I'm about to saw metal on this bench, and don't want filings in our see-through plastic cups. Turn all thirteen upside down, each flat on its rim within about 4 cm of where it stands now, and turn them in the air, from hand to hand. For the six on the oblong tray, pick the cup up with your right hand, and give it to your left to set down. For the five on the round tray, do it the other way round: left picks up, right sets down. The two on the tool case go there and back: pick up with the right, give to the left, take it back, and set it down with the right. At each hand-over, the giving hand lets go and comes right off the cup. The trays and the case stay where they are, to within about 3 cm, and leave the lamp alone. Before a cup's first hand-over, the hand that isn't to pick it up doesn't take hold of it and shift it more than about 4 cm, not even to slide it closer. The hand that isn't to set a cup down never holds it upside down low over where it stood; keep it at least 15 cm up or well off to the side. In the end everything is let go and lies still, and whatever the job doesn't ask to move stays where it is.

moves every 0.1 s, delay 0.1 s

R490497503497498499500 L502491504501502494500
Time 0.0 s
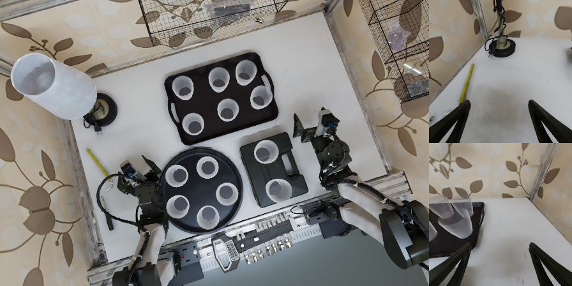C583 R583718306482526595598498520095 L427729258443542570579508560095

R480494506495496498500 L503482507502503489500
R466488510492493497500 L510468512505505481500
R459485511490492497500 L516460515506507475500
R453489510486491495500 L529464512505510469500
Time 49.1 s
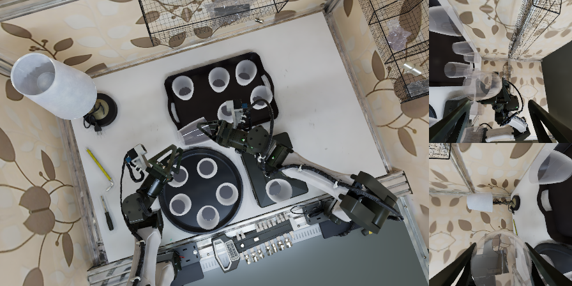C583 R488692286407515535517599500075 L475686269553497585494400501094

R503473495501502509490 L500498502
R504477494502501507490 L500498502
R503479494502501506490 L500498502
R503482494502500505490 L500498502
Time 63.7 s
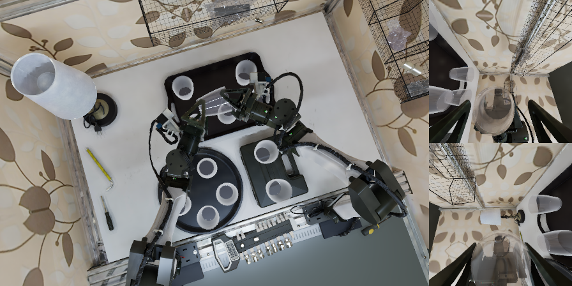C583 R504687308410509542509600498075 L495686303535500594494400502094

L504504511
L503504509499499500460
L503504508499499500460
L503503507499500500460
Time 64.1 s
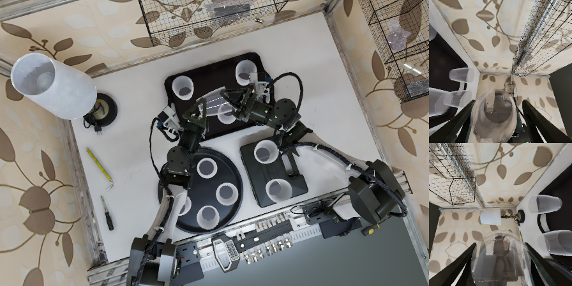C583 R504687308409508542508600498075 L495687304535502594495400504063

L503498506501500500460
L503498506501500500460
L502498506501500500460
R500501499499500500520 L501498504
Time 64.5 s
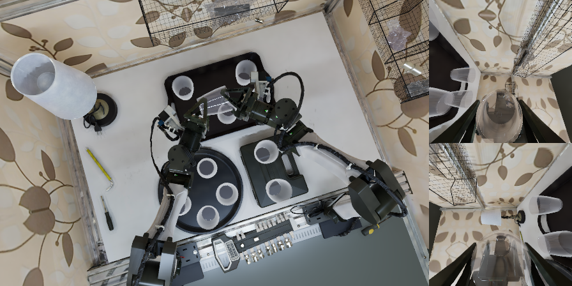C583 R505687309410508543508600498075 L495687305535502594495400504063

R499501499499500500520 L500498502
R499501498499499500518 L500498501
R499501498
R499501498
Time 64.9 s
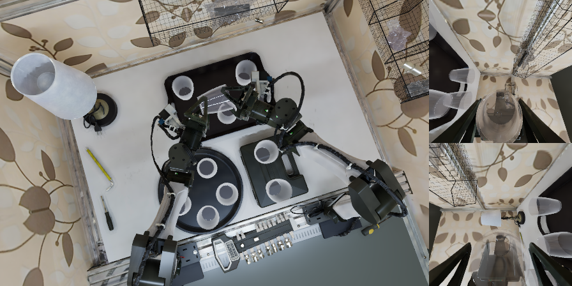C583 R505687310410508543508600498094 L495687305535501594494400503063

R499501498
R504501496
R509500494
R521498489 L500499504500500505490
R532491486 L500498508499500509490
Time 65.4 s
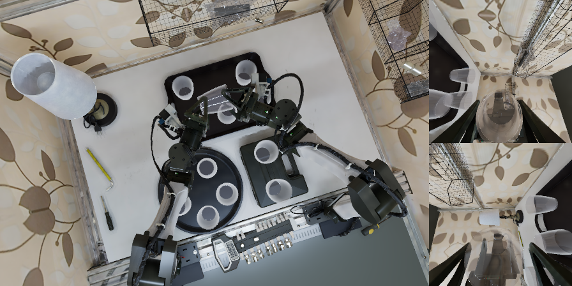C583 R506690307410511542510599496094 L496688305535503594496400505063

R536490488505499496500 L499495515499500516490
R537492495509498491500 L498495519499500521490
R534501501513497482500 L498504522497500528490
R532511503516495475500 L499516523494500533490
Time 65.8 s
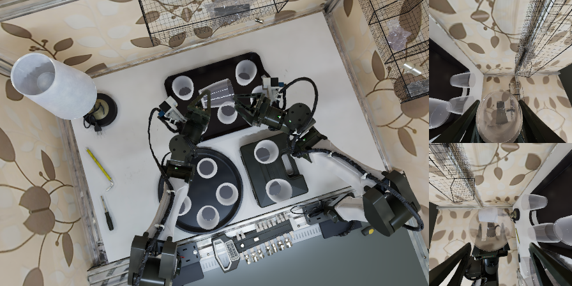C583 R517689305410515541517599501094 L497683311535505593512401501063

R531519505518493468500 L498526525491500537490
R529520508521492464500 L497530526490500541490
R529518511523491461500 L497533525489500544490
R530518511524490459500 L498535524489500546490
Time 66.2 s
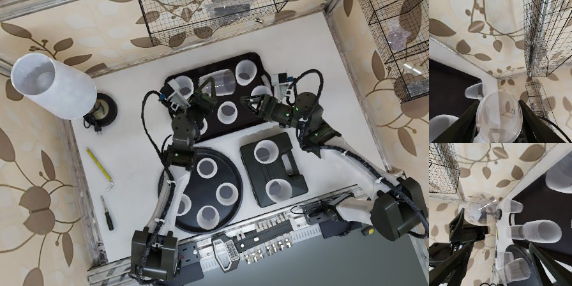C583 R525697307416537539547587517094 L497685321530521593546411505063

R533521514525490457500 L502541521488501547490
R535525516525491456500 L502545518488501548490
R536530517524492455500 L502548516487501548490
R536533518522492455500 L501548514487501548490
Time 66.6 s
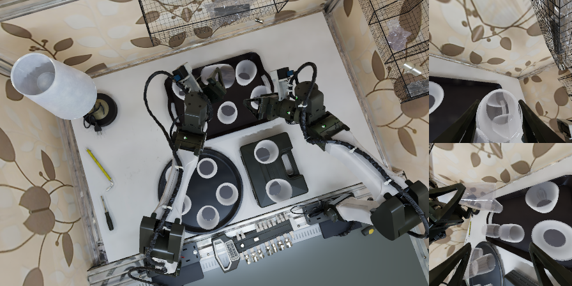C583 R532703311431557543572556541094 L500694330519537591579440508063

R534531518521493457500 L500544513487501545490
R532526518521493460500 L499540512487500543490
R527522517519494466500 L496534510488500537490
R520519515516495471500 L494529509488500532490
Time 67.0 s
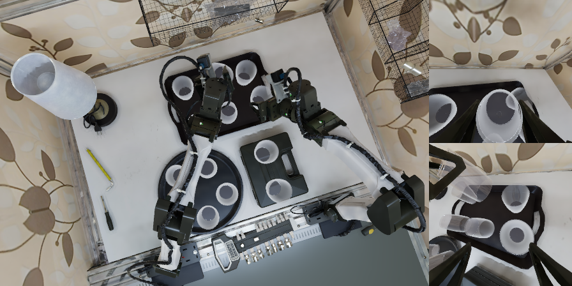C583 R542713315452572551583517554094 L503703337504549587597476509063

R513512511511497480500 L491522502490499523490
R509506507507498488500 L489516498492498515490
R506501505505500493500 L489514493493498509490
R504499504503500496500 L492509495496498505490
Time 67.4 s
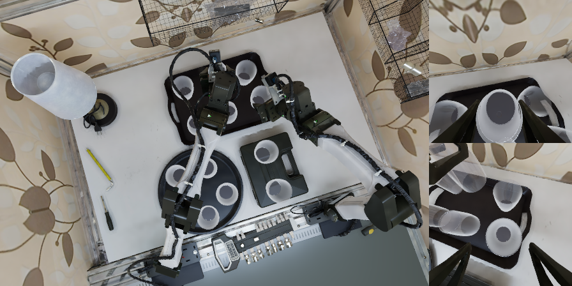C583 R544717317461574555582500558094 L502707338496554584599493509063

R503499503502501498500 L494508497497499503490
R502499503 L495507497497499502490
R502499502 L496507497497499502490
R501499502 L496505498
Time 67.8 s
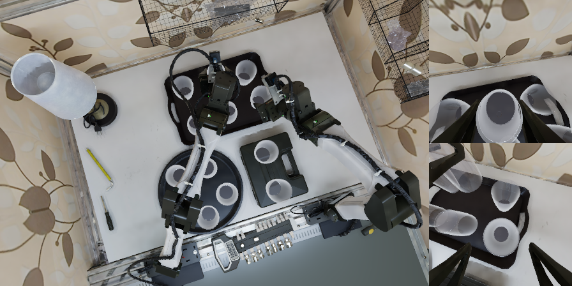C583 R545717318463574556582498558094 L502707337494555583599496510063

L497504499
L498502500
hold
hold
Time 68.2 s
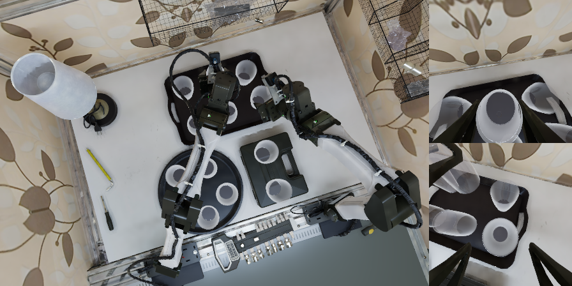C583 R545717318463574556582497557094 L501708337493556583599497510063

R497505504499500500500 L501510503
R494511507498500499500 L501519504498500501490
R492520511497500498500 L502532507497500502490
R489523514497500498500 L503538509496500502490
R490520514 L503536509497500502490
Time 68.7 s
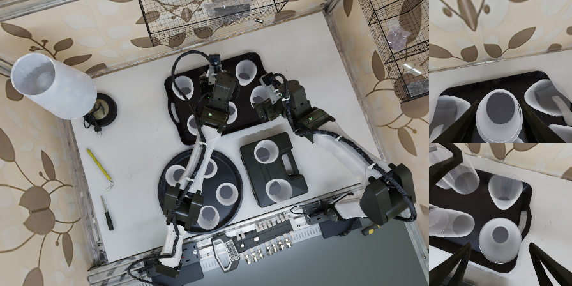C583 R544724319465578553582498557094 L501718338492560580599499510063

R490517513500500500500 L503530509498500502490
R492510510 L502519508
R493505509 L502511508501500501490
R493500507 L501502506
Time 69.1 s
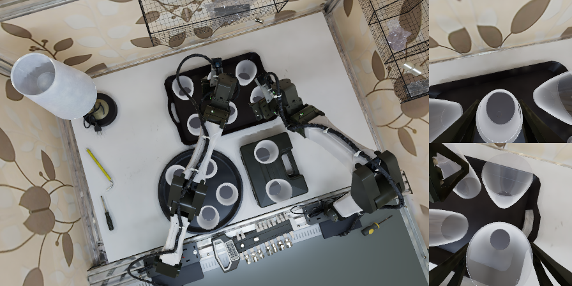C583 R543731321467579551582498557094 L502728340491563577599502510063

R494498506 L501503504
R495498504501500501460 L501502502500500501514
R496498503500500500460 L501502502500500501513
R497498502500500500460 L501502501500500500512
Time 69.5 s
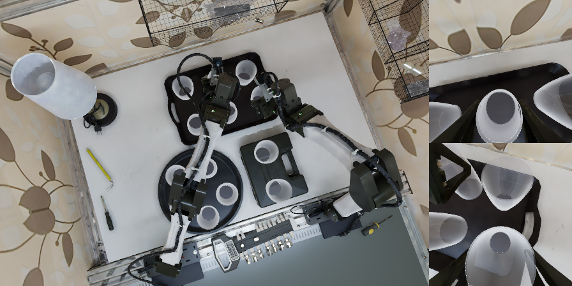C583 R542731322466578552582497557075 L502728341490562578599502511074

R497498502500500500460 L500503499
R497498502500500500460 L500503499
R497498502 L501503499
R498491501500500501490 L501496497
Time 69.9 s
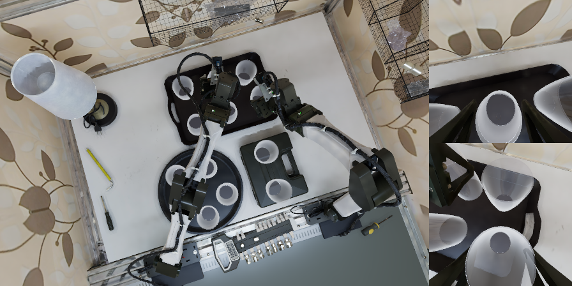C583 R542731323466578552582497557075 L502728341490561578599502511074

R500483500501500501490 L501488496
R500473500503500502490 L501477492
R500464500505500504490 L502466489
R501450500508500506490 L507452483502499494500
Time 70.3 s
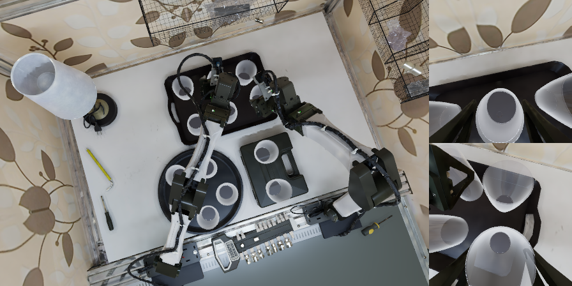C583 R542729323466579552582497558075 L501730339490564576599504510074

R500438502510500507490 L511437478505498488500
R499437499507500513490 L517428471508497478520
R498442495503501518490 L521427469510497471520
R497454488496502525490 L523434466511497464511
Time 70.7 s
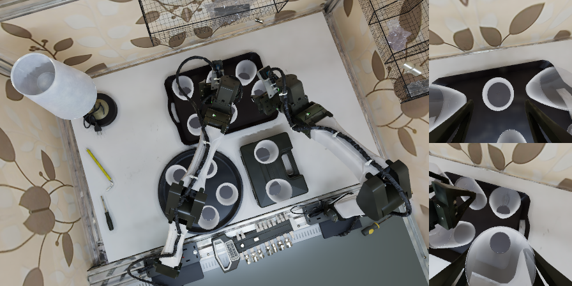C583 R540714323460571557582500558075 L504718331495564576599492513094

R496461483490502530490 L525440465512496459500
R495468480484502535490 L523448462513497454500
R493472478481502539490 L521449462514498451500
R488472477479502543490 L518450461516499449500
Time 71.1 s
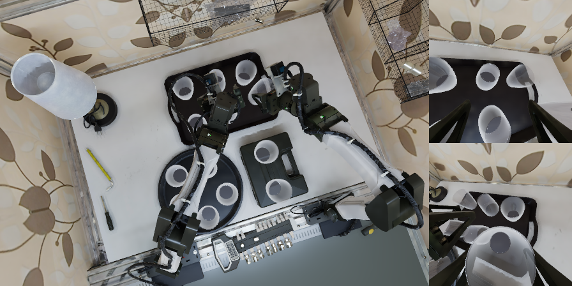C583 R539706318443565551580530552075 L509710317513559580589458517094

R485470477479502545490 L515448462518499447500
R483466478479501547490 L513448463519500447500
R483463480480501548490 L512447464520501447500
R484461483480501548490 L512447467520501449500
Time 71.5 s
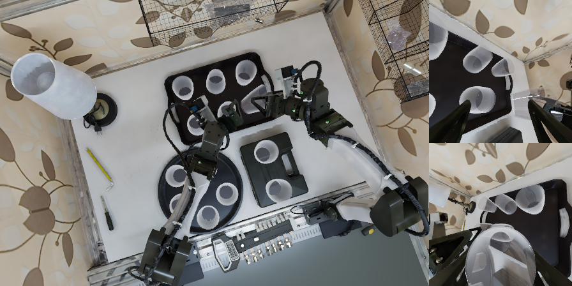C583 R534704311423549540562570535075 L511707303531541586561422515094

R485459484481501547490 L511446468519501451500
R487457486483501545490 L509446471518502455500
R488458488485502542490 L508447472518502459500
R491463490488501537490 L508450476517503465500
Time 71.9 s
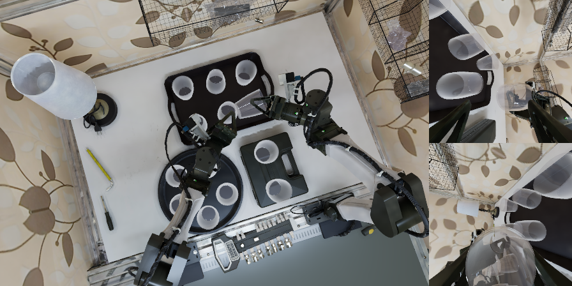C583 R530698307410524537530594513075 L512703295539519590526404508094

R492469490490500531490 L506454478515503471500
R495474491495499522490 L504460485512503479500
R498477493499499515490 L502469489509502487500
R501481495502499509490 L502475492507502492500
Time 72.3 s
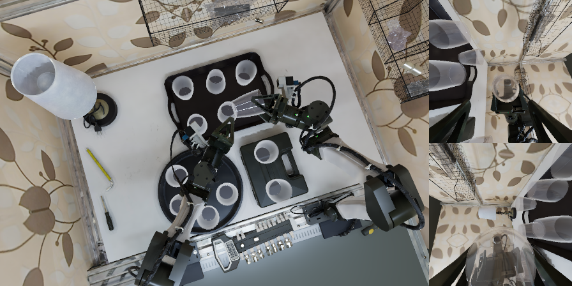C583 R527693306407507537508600502075 L514696291542502591506400499094

R502488495503499506490 L502482493505502494500
R502494495502499503490 L501485493504502496500
R502496495502499502490 L501487493503502496500
R501498495 L501489494502502497500
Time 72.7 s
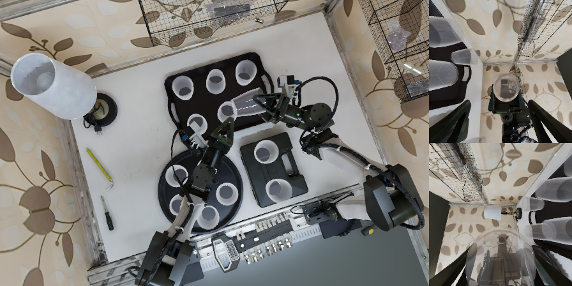C583 R528690306407503537504600503075 L514694291542499591503400497094

R501497496 L501489495502502498500
R501497498 L502491497
R500497499 L502496498
R500497499
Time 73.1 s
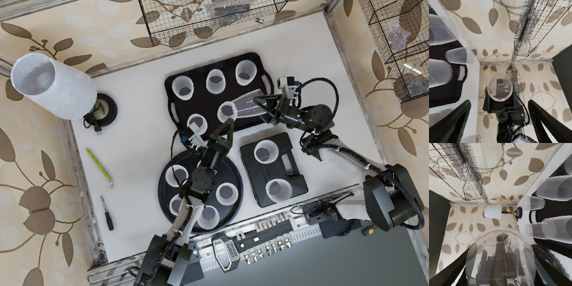C583 R528690305407502536503600503075 L514691290543495590501400495094

R501498500 L501503500
R501498500 L500503500
R501498500 L500503500
R500498500 L500503500
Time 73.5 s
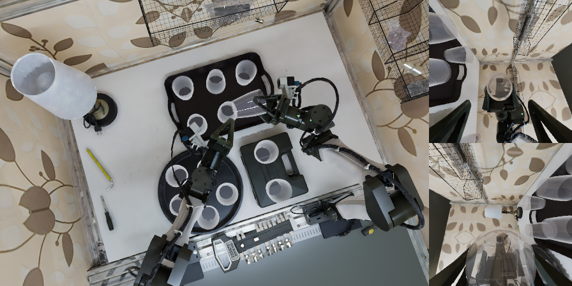C583 R528690305407502536503600504075 L514691290543496590501400495094

L499502500
hold
hold
hold
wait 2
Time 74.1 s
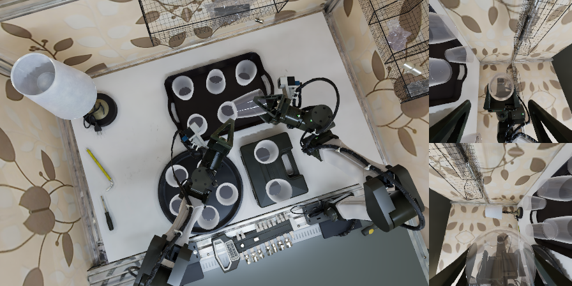C583 R528690305407501536503600504075 L514691290543496590501400495094

hold
hold
hold
hold
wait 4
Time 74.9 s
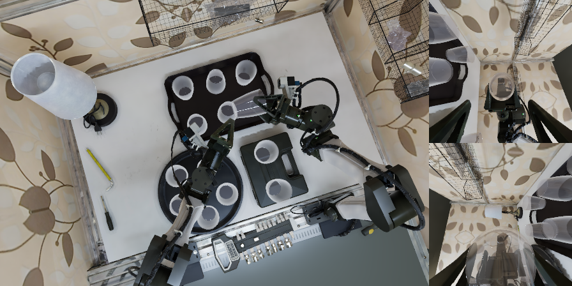C583 R528690305407502536503600504075 L514691290543496590501400495094

L507498513
L513496526
L518494536
L520499539500501501500
L517508530497501502500
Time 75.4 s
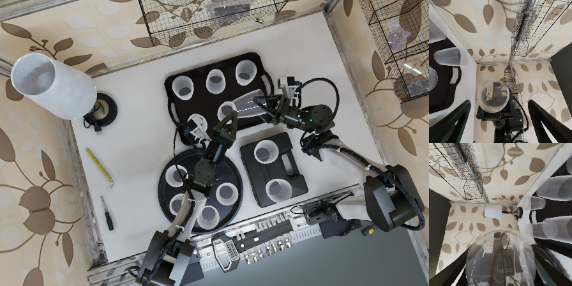C583 R528690305407502536503600504075 L518686298543493590500400492094

L514511523497501502500
L510511515497501502500
L508510511
L507510508498501501460
